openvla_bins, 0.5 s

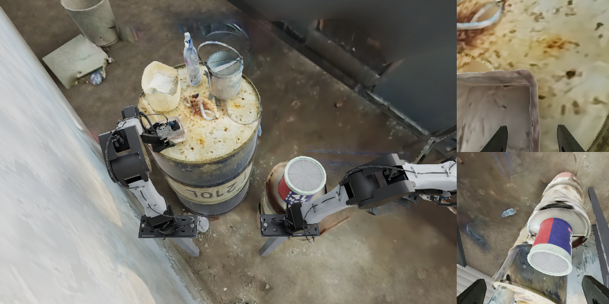R 554 105 877, -14 7 99, -38 92 -12, 92. L -235 -52 1071, 54 6 84, 36 89 -29, 50. Camera 1842, -1 -46 -89

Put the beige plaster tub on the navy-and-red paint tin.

128 128 128 128 128 128 255 128 127 125 128 128 129 0
